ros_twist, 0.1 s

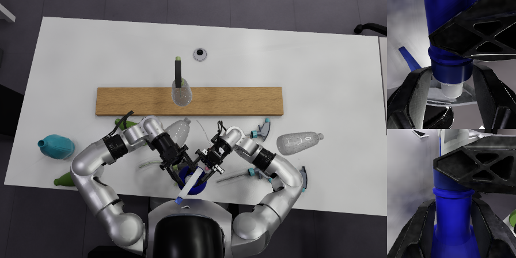R 129 -5 226, -71 68 18, 69 72 1, 29. L 129 -2 261, -80 -60 5, 60 -80 1, 33. Camera 140 -20 859, 20 2 -98, 1 -100 -2

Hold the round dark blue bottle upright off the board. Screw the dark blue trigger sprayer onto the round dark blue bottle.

right_twist: {linear: {x: 0.000, y: 0.000, z: 0.000}, angular: {x: 0.00, y: 0.00, z: 0.00}}
right_gripper: {position: 0.000}
left_twist: {linear: {x: 0.000, y: 0.000, z: 0.000}, angular: {x: 0.04, y: -0.02, z: -0.01}}
left_gripper: {position: 0.023}
